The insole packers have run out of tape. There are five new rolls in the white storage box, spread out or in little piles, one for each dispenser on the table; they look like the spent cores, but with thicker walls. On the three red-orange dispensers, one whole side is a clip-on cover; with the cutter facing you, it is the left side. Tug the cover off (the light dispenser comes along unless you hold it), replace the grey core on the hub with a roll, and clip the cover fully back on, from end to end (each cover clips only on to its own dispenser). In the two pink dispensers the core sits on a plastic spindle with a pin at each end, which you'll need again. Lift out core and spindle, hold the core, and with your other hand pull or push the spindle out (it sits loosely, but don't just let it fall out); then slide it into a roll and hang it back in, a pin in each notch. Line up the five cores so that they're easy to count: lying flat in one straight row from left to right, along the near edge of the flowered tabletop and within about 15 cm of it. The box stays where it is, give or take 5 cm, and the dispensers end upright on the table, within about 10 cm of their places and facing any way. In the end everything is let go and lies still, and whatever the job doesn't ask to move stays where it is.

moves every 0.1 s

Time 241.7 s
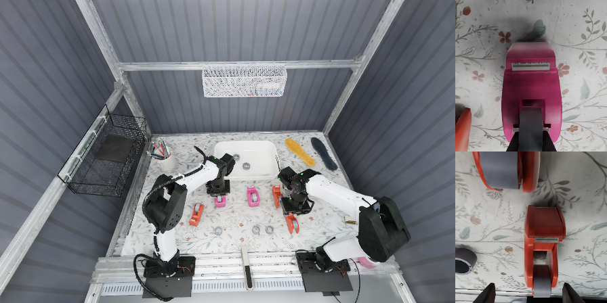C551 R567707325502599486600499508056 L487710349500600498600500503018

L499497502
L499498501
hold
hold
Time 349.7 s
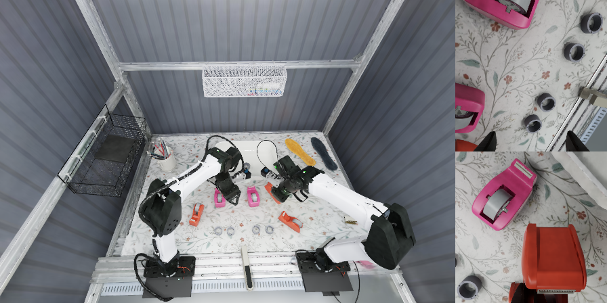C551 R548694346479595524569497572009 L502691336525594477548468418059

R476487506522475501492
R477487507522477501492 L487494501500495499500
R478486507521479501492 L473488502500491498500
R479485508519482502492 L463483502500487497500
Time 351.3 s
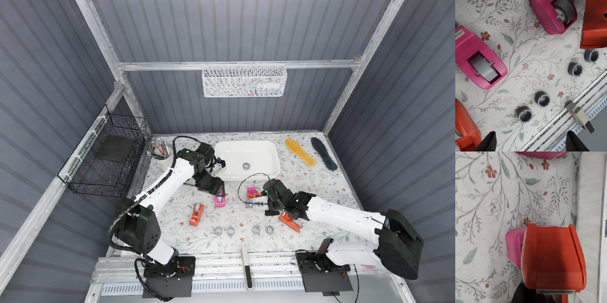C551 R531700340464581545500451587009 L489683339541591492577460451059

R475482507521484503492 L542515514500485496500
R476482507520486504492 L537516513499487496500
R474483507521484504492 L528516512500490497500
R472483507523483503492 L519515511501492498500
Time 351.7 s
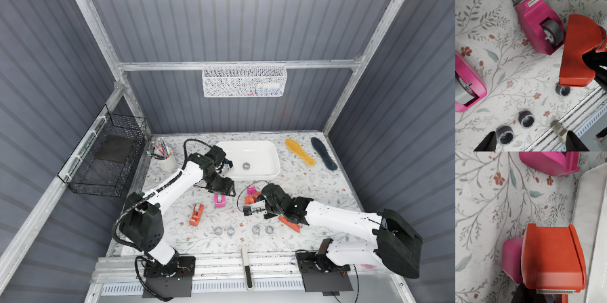C551 R527701339459577550485441579009 L499686340545589495581457459059

R470485506525481502492 L514516508501495499500
R468487505526480502492 L513518506
R468488506527480502492 L510515506
R467488505527480502492 L507511506
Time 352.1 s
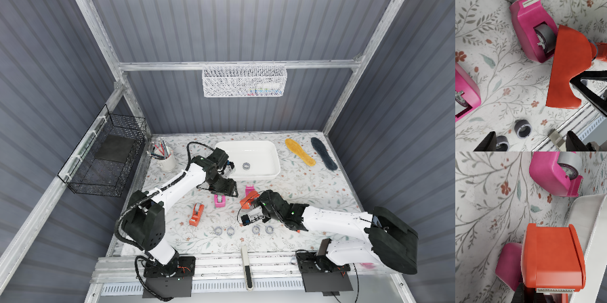C551 R523703338453569555467429562009 L502690341546589496581456462059

R466488505527480502492 L504506506
R466488504527480502492 L503505505
R467487504527481503492 L503506504
R470486503525483503492 L503506504
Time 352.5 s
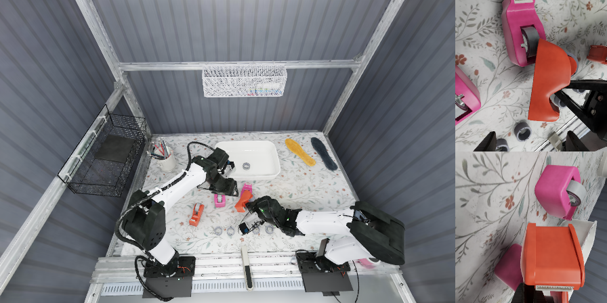C551 R517706338447561559453421539009 L502690342546589497581456462059

R472485503522486504492 L502505503
R477482503516490506492 L501504501
R479481502514491506492 L500502500
R480482502514491506492
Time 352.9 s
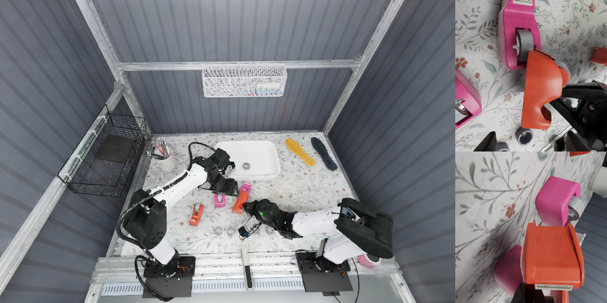C551 R514708338443556560447419525009 L503691342545589497582457462059

R478483501515490506492
R477484501515490506492
R479483500513491506492
R482481500510493507492
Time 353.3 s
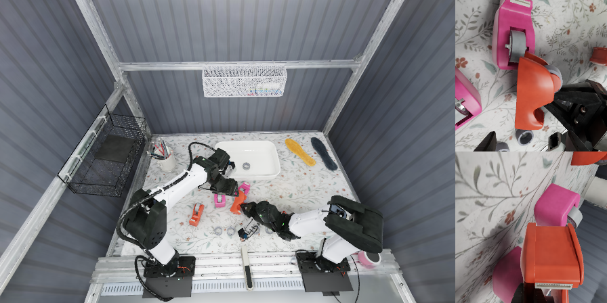C551 R511709338440552561444419514009 L503691343545589497582457462059

R484480499507494508492
R485480500506496508492
R485480500505496509492
R486481500505496508492
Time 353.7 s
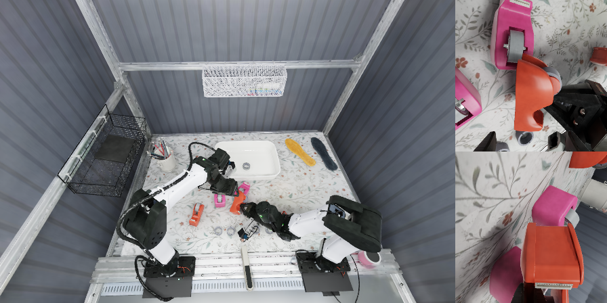C551 R511708338439550561444418510009 L503691342545589497582457462059

R487482500504497508492
R490485500503498507492
R494489501502499505492
R497494502
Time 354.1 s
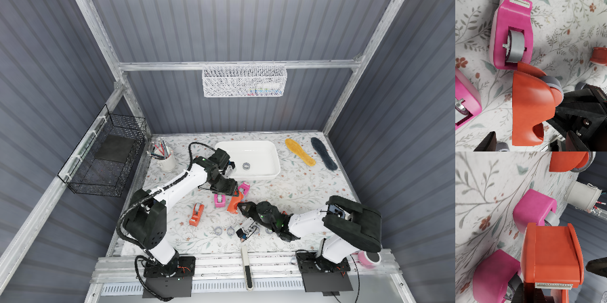C551 R508705338434544561449414506009 L502691342545589497582457462059

R499497502
hold
hold
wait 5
L503505497503503499500
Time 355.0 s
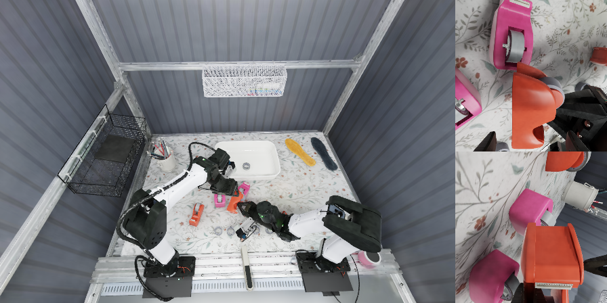C551 R507704338433543561449414506009 L502692342545589497582457462059

L505509494507505497500
L505507495507505497500
L507501502508503496500
L510496510508502496500
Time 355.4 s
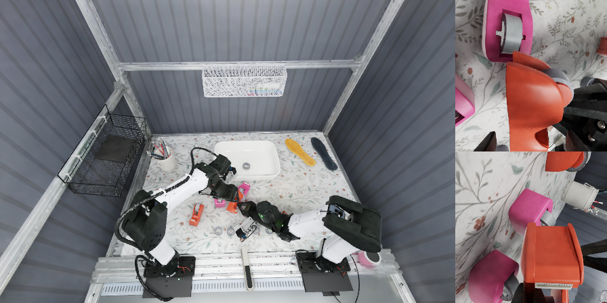C551 R507704338433544561449414506009 L503696339545589496580457459059

L508496510507501497500
L506499507506501498500
L505502507505500498500
L505504506504500499500
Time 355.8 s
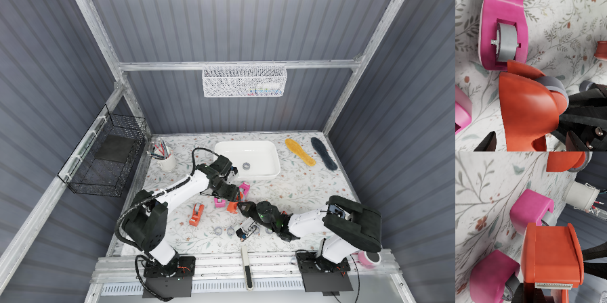C551 R507704338434544561449414506009 L505697339547589498579457457059

L506504506503500499500
L507504506503500499500
L505504506
L503504505
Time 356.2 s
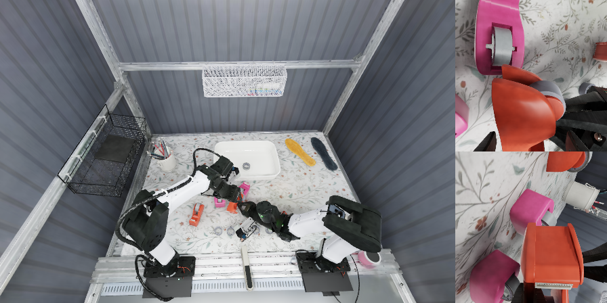C551 R507704338434544561449414506009 L506698340547588499579457455059

L502503506
L501503505
L501503505
L501503505
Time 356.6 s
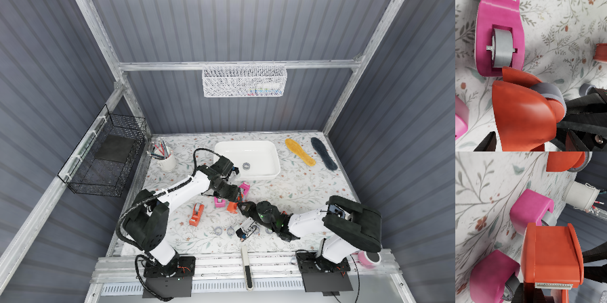C551 R507704338434544561449414506009 L506698340547588500579457455059

L501502504
L501501503
hold
hold
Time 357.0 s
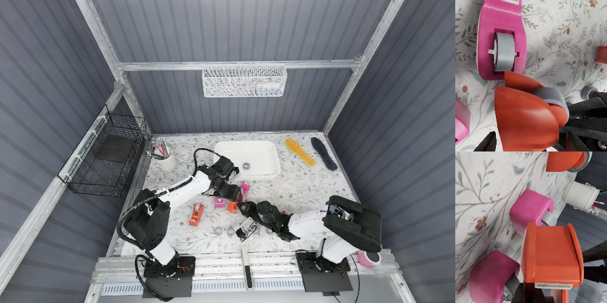C551 R507704338434544561449414506009 L506699341547588501579458455059

hold
hold
L500500500500500500460
L500500500500500500460
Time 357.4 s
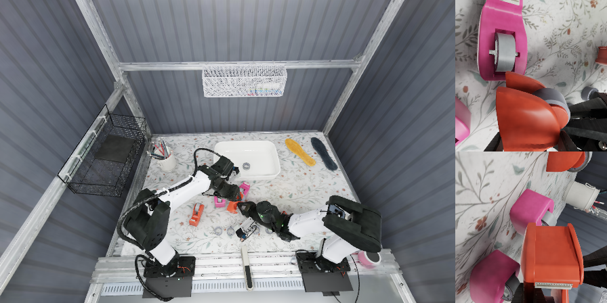C551 R507704338434544561449414506009 L506699341547588501579458455046

L500499500500500500460
L500499500500500500460
L500499500500500500460
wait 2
L499497500
L497496500
L496494500
L495492500
L495490499
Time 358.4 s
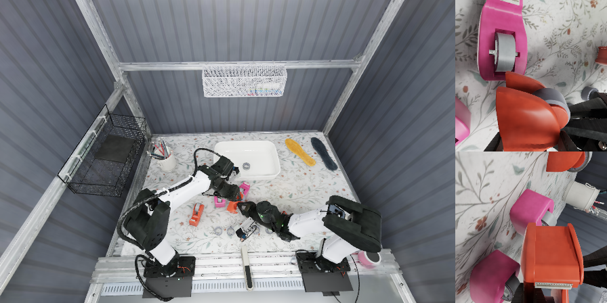C551 R507704338434544561449414506009 L506699341547588501579458455046

L494488499
L493486500
L492485500
R502502500 L491482499
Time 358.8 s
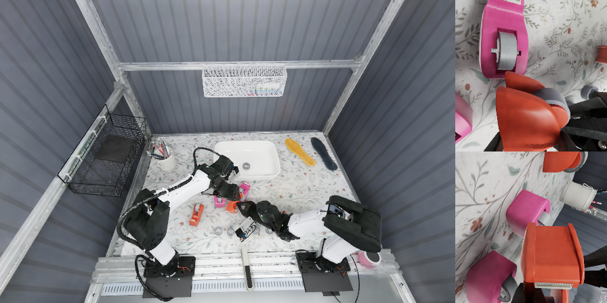C551 R507703338433543560450414506009 L506698341547589500579458455046

R503503500 L490480499
R503504499 L488477500
R503505499 L487475501
R504508498499501497492 L470463509501498505490
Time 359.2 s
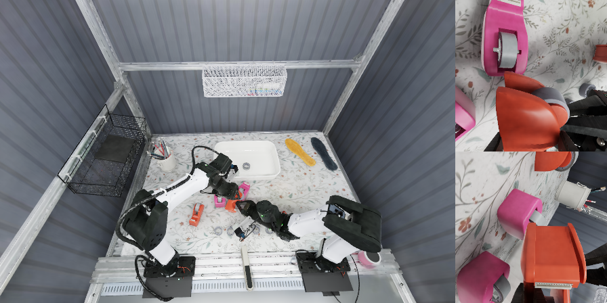C551 R505701338431539561453412504009 L504695341547588499579458455046

R506510498498501496492 L454453516501497511490
R509515498497501494492 L445459522501496514490
R509516497497501494492 L441477522500497516490
L447498511496500517490
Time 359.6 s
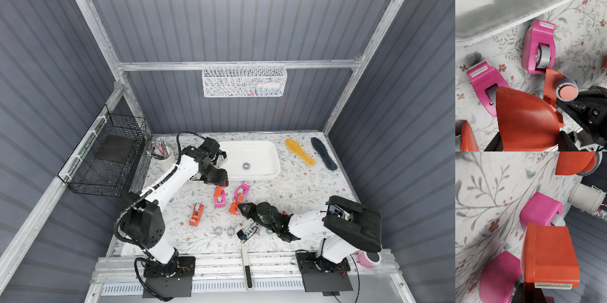C551 R508707337435547560446416508009 L490683351537593505586468460046

R495491502502500503492 L462506503495502514490
R494490502502499504492 L465509507496502512490
R494490502502499504492 L465509511498502511490
R494490502502499504492 L461512519499501511490
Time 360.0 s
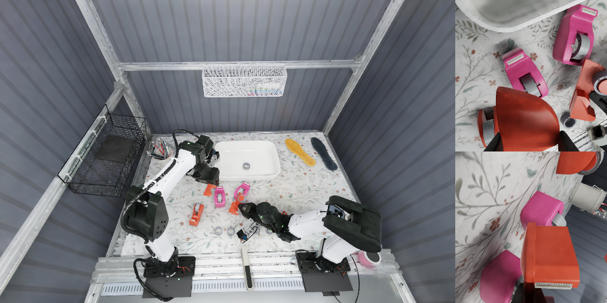C551 R509706337435547560446416508009 L480687355526597501589476462046

R494491502502499504492 L468509515500501509490
R495492501501499503492 L471512515500501509490
R496494501 L471515515500502510490
R497496501 L467521519500501511490
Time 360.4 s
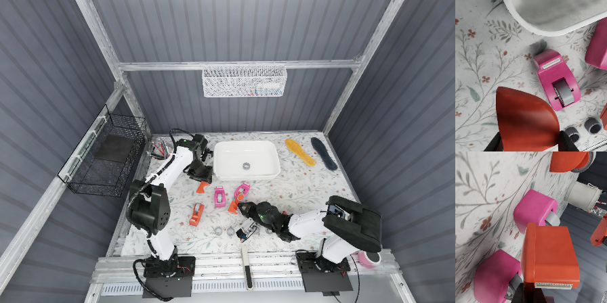C551 R508705337434545561448415507009 L471692360517599500591484463046

R498497501 L472517516500501509490
L475519517501501508490
L476523516502501508490
L475530518501500509490
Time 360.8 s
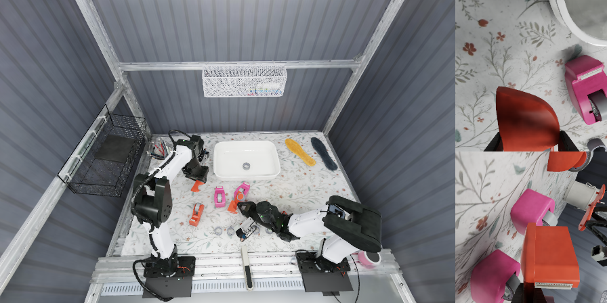C551 R507704338434544561449414507009 L464699365509600500593492463046

L475538515500500510490
L478539511500500509490
L482536508500500508490
L486525507501500506490
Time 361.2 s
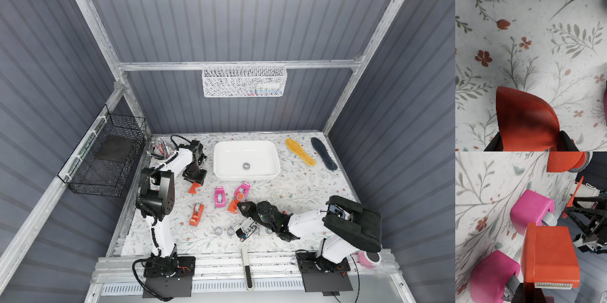C551 R507704338434544561449414506009 L459711368502600499593498464046

L490520506501500504490
L492518503501500503490
L494515500
L494515499
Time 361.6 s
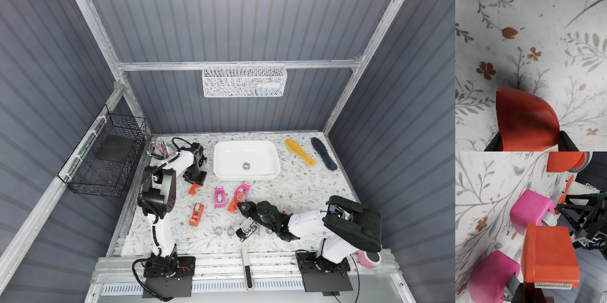C551 R507704338434544561449414506009 L458716369500600501594501465046

L495513499
L495513498
L495513497
L495510497
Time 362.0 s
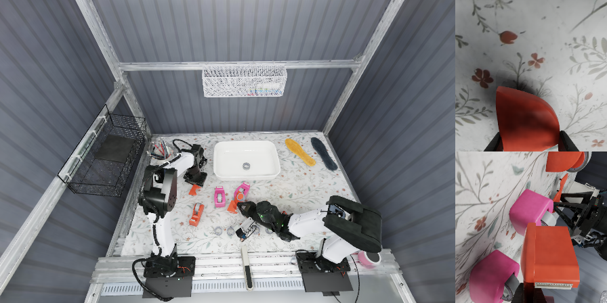C551 R507704338434544561449414506009 L458719370499600502594501465046

L495508497
L495508497
L495509496
L495510495
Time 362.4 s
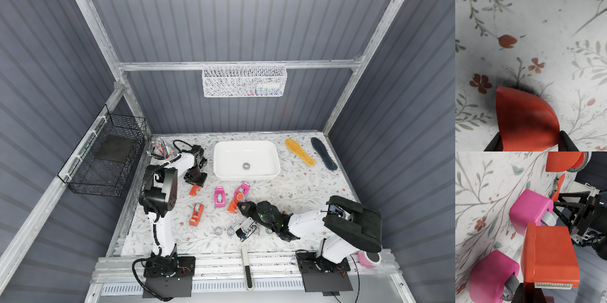C551 R507704338434544561449414506009 L458720370500600502594501465046

L494508495
L495505496
L495504496
L495504496
L495504495
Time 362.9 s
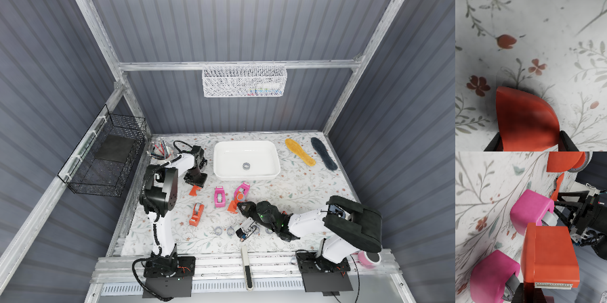C551 R507704338434544560449414507009 L458721370499600502594501465046

L495503496
L496502496
L498501498
L499500498
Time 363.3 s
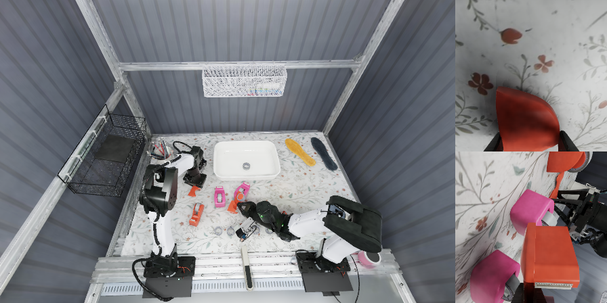C551 R507704338434544560449414507009 L456722369498600501593502465046

L500500498
L500500498
hold
hold
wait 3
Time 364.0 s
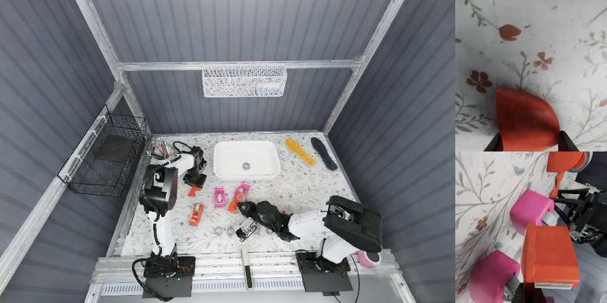C551 R507704338434544560449414506009 L456722369498600500593502464046

L500500500500500500514
L500500500500500500513
L500500500500500500512
hold
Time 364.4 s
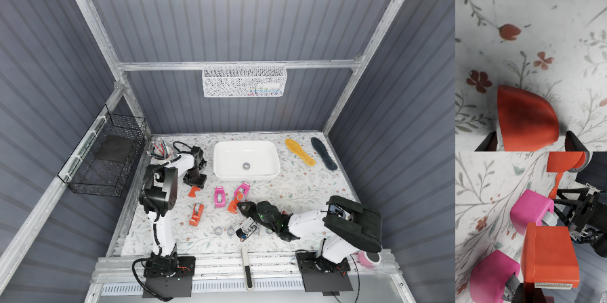C551 R507704338434544560449414506009 L456722369498600500593502464058

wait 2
L501494500
L501488500
L502482500
L504477502502501499500
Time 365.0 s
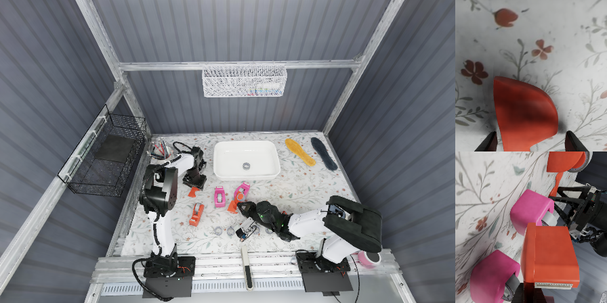C551 R507704338434544560449414506009 L456722367498600497593501464058

L517460499506501492500
L529444494510501485500
L542435487513501479500
L553436479513501475500
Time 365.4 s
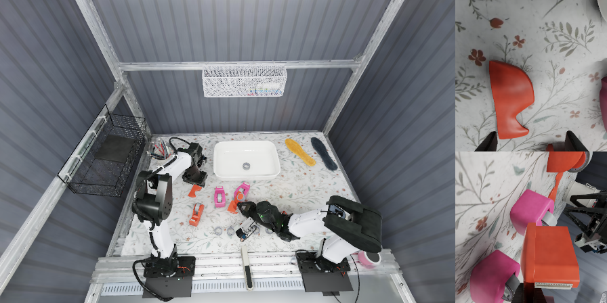C551 R507704338434544560449414506009 L462708365508600506593495463058

L554452476509501476500
L551463478507500478500
L547469481506499480500
L546470483507499481500
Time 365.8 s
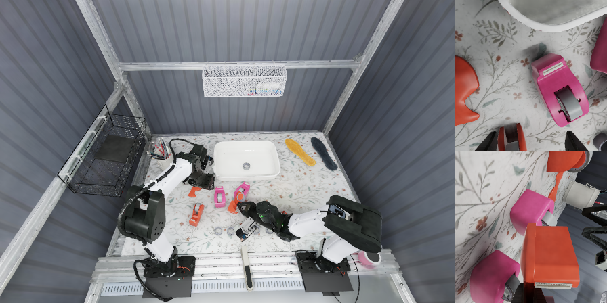C551 R507704338434544560449414506009 L475699356525596509590480461058

L548467486509499480500
L548467487510499480500
L549469488510498480500
L550472488510498480500
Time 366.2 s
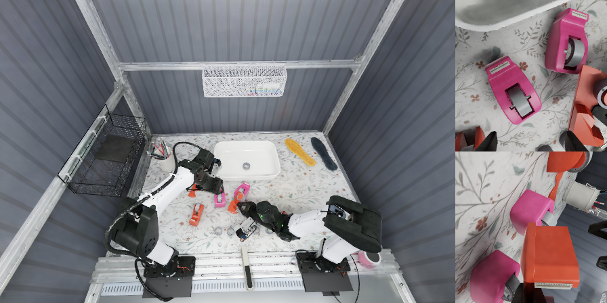C551 R507704338434544560449414506009 L487694349538592514586471459058

L549474490509498481500
L546478493509498482500
L542481497508498484500
L537483499508498485500
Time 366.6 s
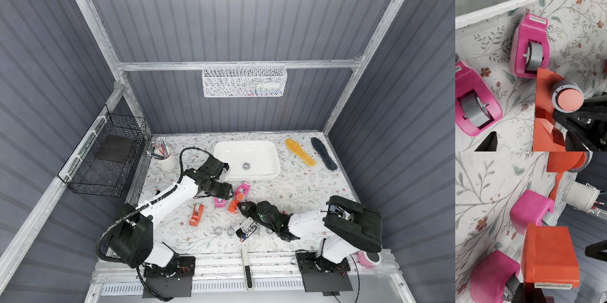C551 R507704338434544560449414506009 L498693344547587517583464458058

L532483501508498486500
L527482502508498487500
L521480504507499489500
L518482506507499491500
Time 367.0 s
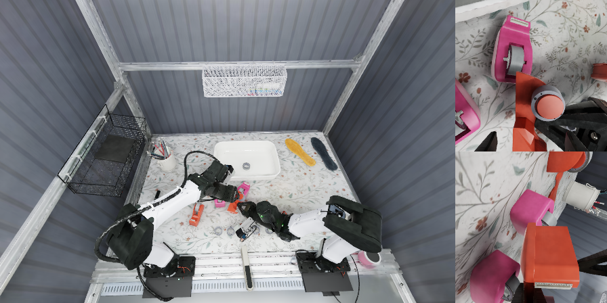C551 R507704338434544560449414506009 L504694342551584519581460458058

L516485507507499492500
L516489505506500493500
L515492505506500494500
L514493506505500494500
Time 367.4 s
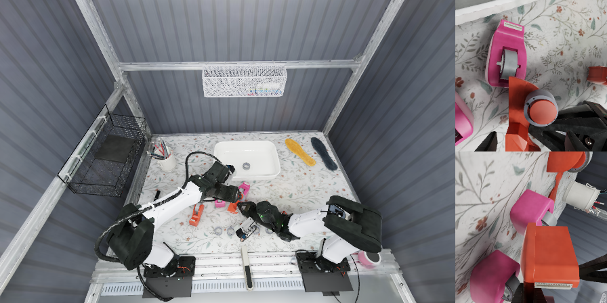C551 R507704338434544560449414506009 L506694342553582520580459458058

L513494506505499494500
L512494506505499495500
L511493505504500495500
L510490506504500495500
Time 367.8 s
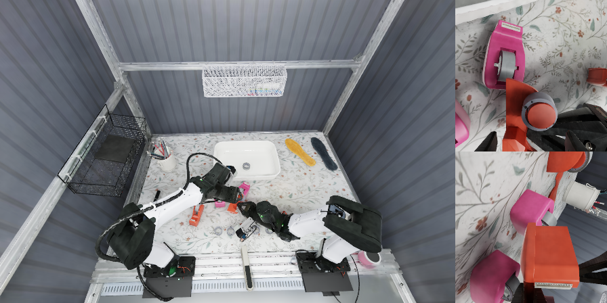C551 R507704338434544560449414506009 L507695342554582521580458458058

L509490506504500495500
L509490506504500496500
L509490506504500496500
L508491505504500496500
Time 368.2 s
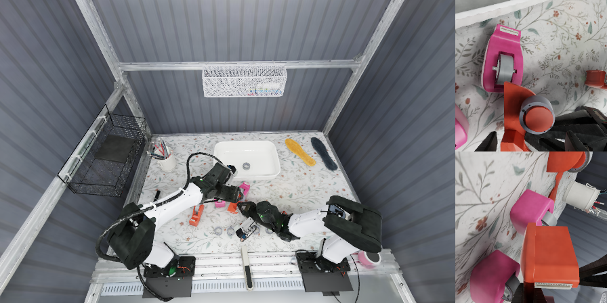C551 R507704338434544560449414506009 L508694343555581522580458457058

L506492504503500497500
L504494503502500498500
L502496501
L501497500
